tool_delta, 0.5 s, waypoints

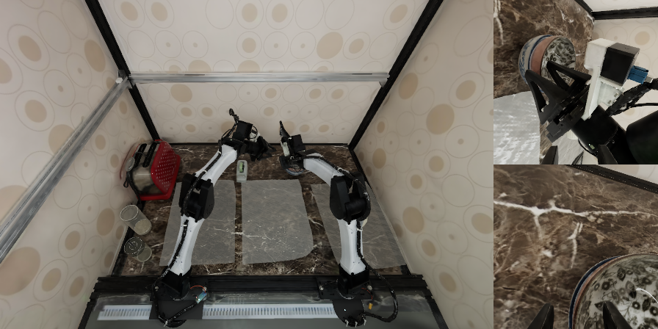R 202 798 673, -11 80 59, 96 -8 28, 37. L 114 684 631, 84 48 23, 47 -87 10, 31. Camera 881, 0 77 63, 100 0 0

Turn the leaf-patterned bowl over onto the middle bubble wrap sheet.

R497501500499499500463 L500501500500499500501
